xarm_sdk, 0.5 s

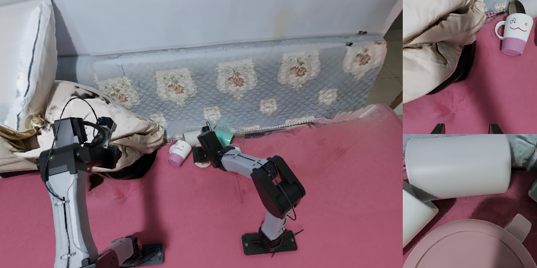R 390 -39 104, 60 23 -77, 17 -97 -16, 83. L 270 263 346, 54 -15 -83, -27 -96 0, 35. Camera -103 -8 952, 57 -3 -82, -9 -100 -3
right.set_servo_cartesian([390.1, -39.2, 103.7, -168.6, -38.4, 2.6])
right.set_gripper_position(767)
left.set_servo_cartesian([270.1, 262.9, 346.4, -179.8, -33.8, -15.5])
left.set_gripper_position(321)

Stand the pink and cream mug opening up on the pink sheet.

right.set_servo_cartesian([365.5, -12.6, 136.8, -149.4, -20.1, -11.9])
right.set_gripper_position(388)
left.set_servo_cartesian([249.9, 223.1, 352.6, -171.1, -45.5, -43.5])
left.set_gripper_position(311)
